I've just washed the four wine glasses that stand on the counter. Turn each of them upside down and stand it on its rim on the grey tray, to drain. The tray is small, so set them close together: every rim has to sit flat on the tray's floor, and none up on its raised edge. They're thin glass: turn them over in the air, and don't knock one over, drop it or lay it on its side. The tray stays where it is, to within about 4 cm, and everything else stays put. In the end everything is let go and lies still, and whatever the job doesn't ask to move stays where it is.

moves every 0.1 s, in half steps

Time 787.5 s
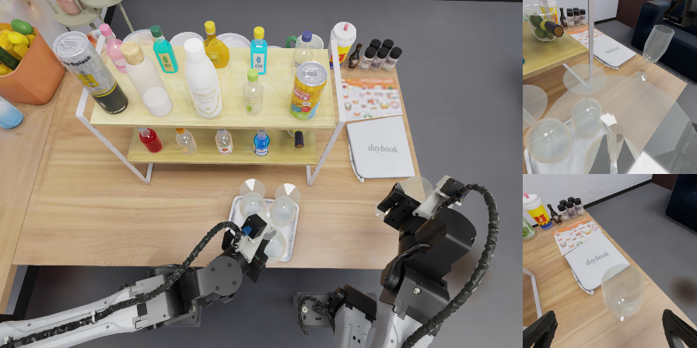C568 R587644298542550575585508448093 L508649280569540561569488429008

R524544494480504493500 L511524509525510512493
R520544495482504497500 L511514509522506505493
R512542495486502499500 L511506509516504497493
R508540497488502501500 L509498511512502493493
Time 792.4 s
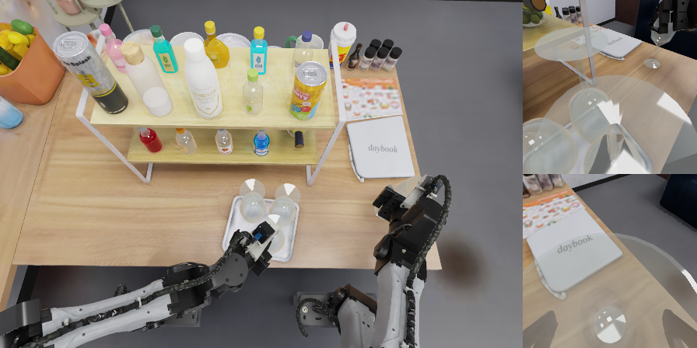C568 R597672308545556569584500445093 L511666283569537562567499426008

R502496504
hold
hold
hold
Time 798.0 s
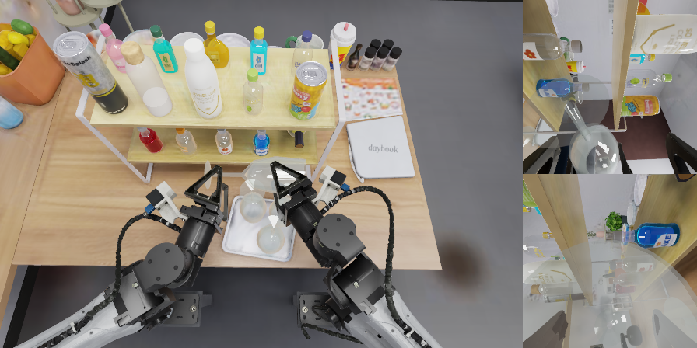C568 R510633306447513584506599489075 L482627301534497594498400497092

R500442500519500513500 L519502519496508504500
R500444500519500513500 L517504517496506506500
R500448498517500511500 L515506515496506506500
R500456498513500509500 L515506515493504508500
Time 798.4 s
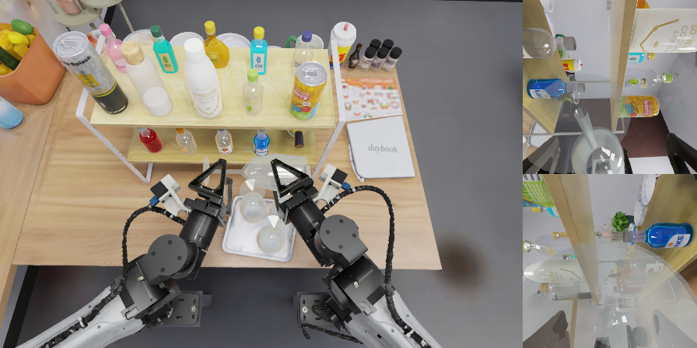C568 R510630307447507584503600494075 L484626303535496593497400496092

R500468498510500507500 L513506517493504508500
R500476498508500505500 L509506511493504508500
R500482498 L508508507493504508464
R502486498 L506510502493504508464
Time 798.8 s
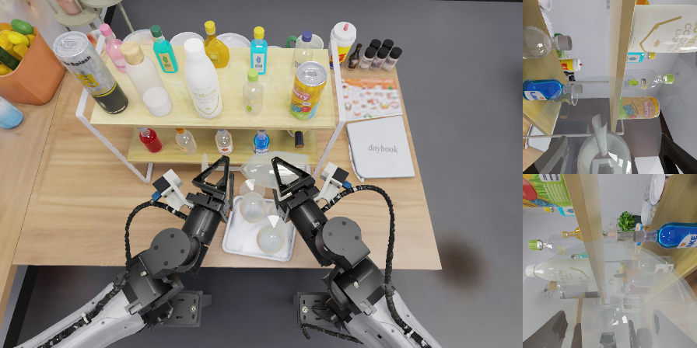C568 R510627307446503584501600497075 L485625305536495593497400496067

R502492498 L506510504493502508479
R500494498 L504512502493502508500
R500496500 L504514502493502508500
L504516502491502507500
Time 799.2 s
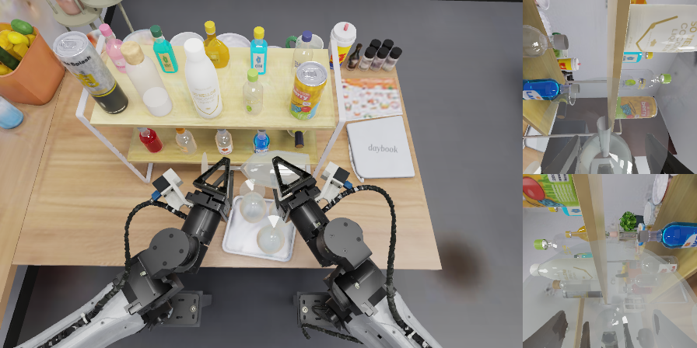C568 R510626306447502584500600498075 L485624305536495593496400496056

L504516502491502509500
R500504500 L502516502491502509500
R500506500 L502520502493500510500
R500506500 L502520500493500508500
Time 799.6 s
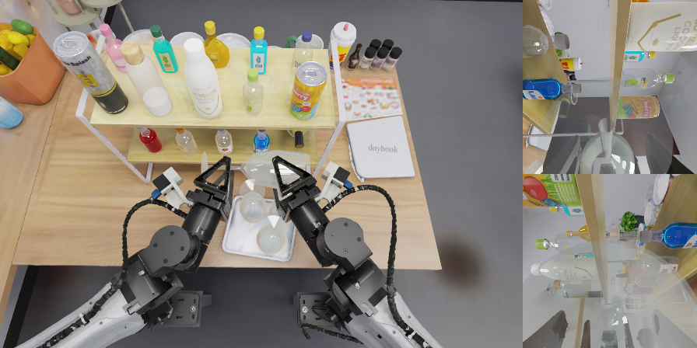C568 R510625306447502584500600498075 L485625305537497593498400498056

R500506500 L502514500496500506500
R500506500 L500508500
R500504500
R500504500
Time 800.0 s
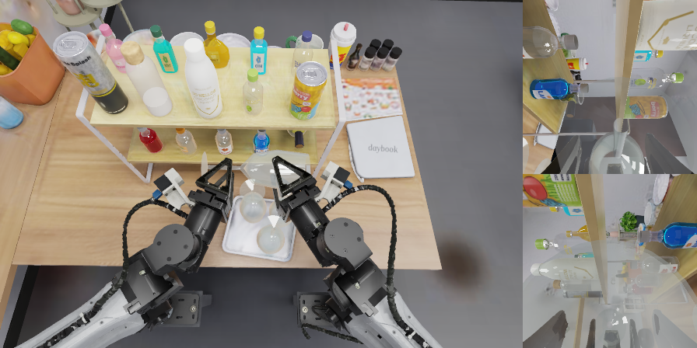C568 R510626306447502584500600498075 L485627306537500593501400500056

R500504500 L500496500
L500496500
L500496500
L500496500
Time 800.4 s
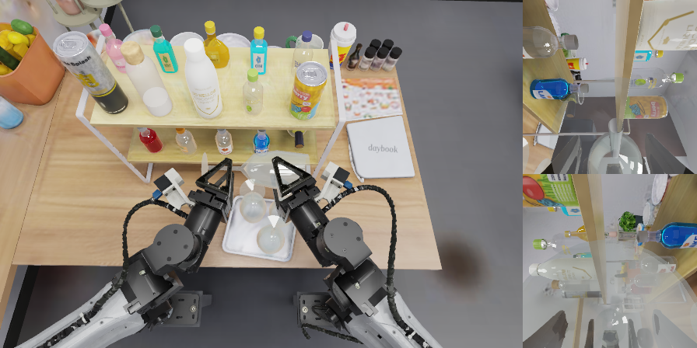C568 R510626306447502584501600498075 L485627306537500593501400500056

L500496500
L500496500
L500496500
L500496500
L500496500
L500496500
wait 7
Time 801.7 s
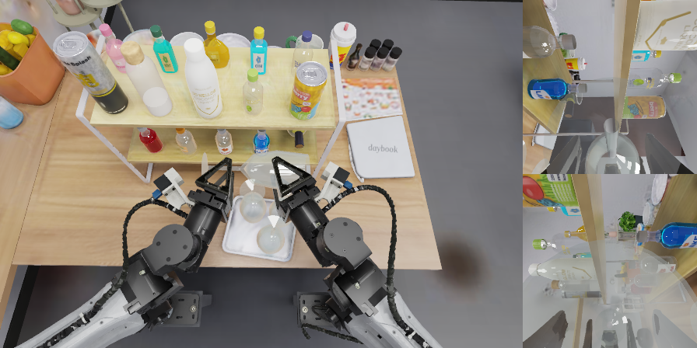C568 R510626306447503584501600497075 L485626306537500593500400499056

L500500500500500500460
L500500500500500500460
L500500500500500500462
L500498500500500500482
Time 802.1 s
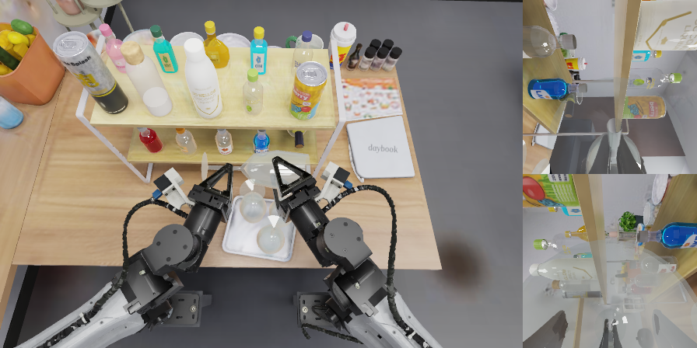C568 R510626306447502584500600498075 L485626306537499593500400499008

L500498500500500500493
R500504500 L500502500500500502493
R500504500 L500502500500500502493
R500504500
R500508500498500500519 L500496500
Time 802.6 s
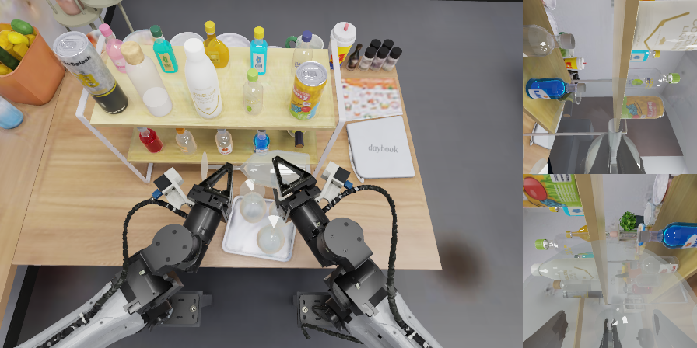C568 R510625306447502585500600498078 L485626306537499593500400499008

R500512500498500500519 L500490500
R504518494498500498513 L500484500
R507526486 L498476500
R509530481 L498476500
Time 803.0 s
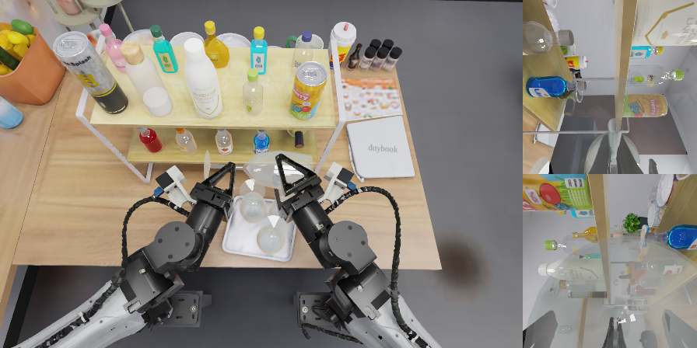C568 R511623305448498585498600501093 L486625306539501592502400500008

R512542477494498496500 L496478500
R509548479490498493500 L488482499500494502493
R509552483489500491500 L482486497500492504493
R511552487487502489500 L473482488499490510493
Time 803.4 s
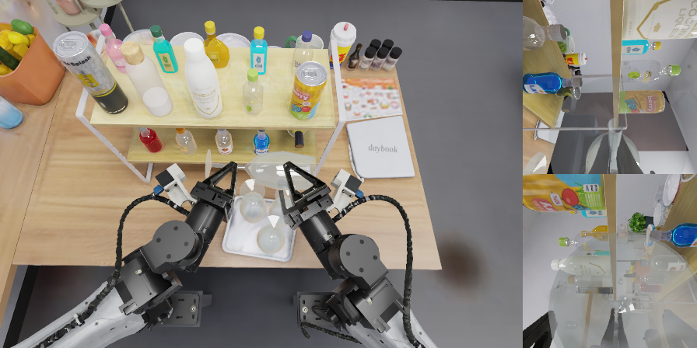C568 R514622301447495585496600504093 L487623305541502591504400501008

R513552489485504489500 L463480482499486514493
R520548497485508489500 L446476472499482522493
R526548506485512489500 L432476465500478528493
R527544512485516489500 L419480459502476538493
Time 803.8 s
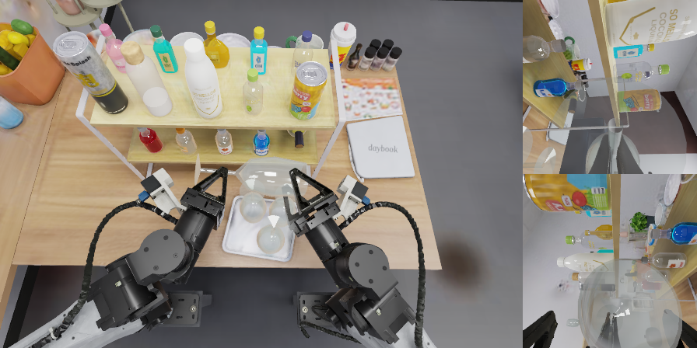C568 R516621298448494585495600504093 L482619300537507593514401501008

R527544518483516489500 L411486456503476544493
R529538520485518489500 L407494458505474550493
R531530520487518491500 L404502462506472555493
R529528516487516491500 L408506470510472557493
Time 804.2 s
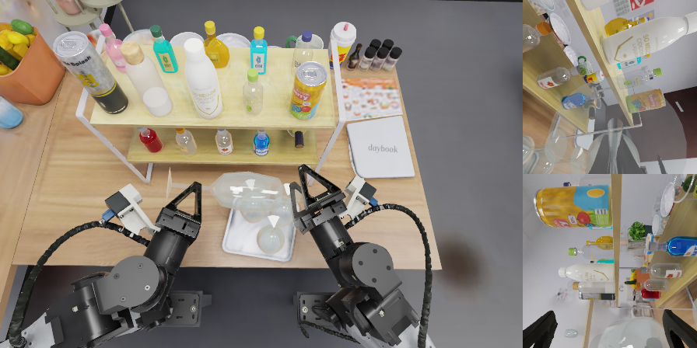C568 R520620300454494588496600504093 L471617291529511595537407499008

R525538514485514489500 L413502474512474555493
R525546514483514489500 L417500481515474551493
R523550512481514489500 L423498483517476549493
R525552512481514489500 L433504488517478549493
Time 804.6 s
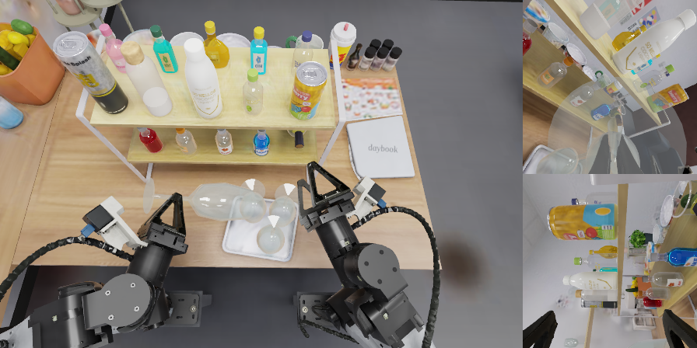C568 R524619300459494591496600504093 L463618287520511597562422496008

R525550510481512489500 L442514492517480549493
R525550510483512489500 L460532497513486553493
R523548510483512491500 L476546502508492555493
R519548509483510491500 L496552506503504550493
